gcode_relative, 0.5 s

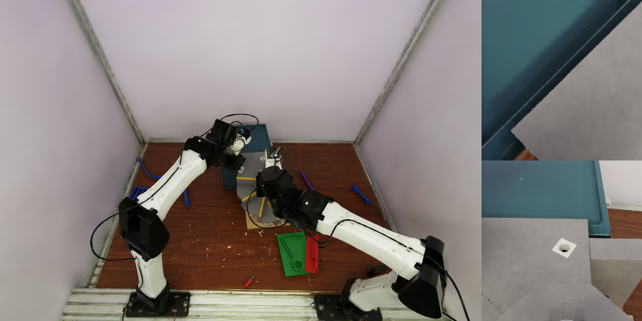R 334 -45 286, 89 11 -44, 13 -99 0, 34. L 419 56 234, 47 -38 -79, -63 -77 -1, 0. Camera -110 35 874, 64 1 -77, 2 -100 0

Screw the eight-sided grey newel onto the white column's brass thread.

T1 G91 G1 X-5.7 Y-2.8 Z1.0 A-1.3 B-0.4 C-19.9 S0.0
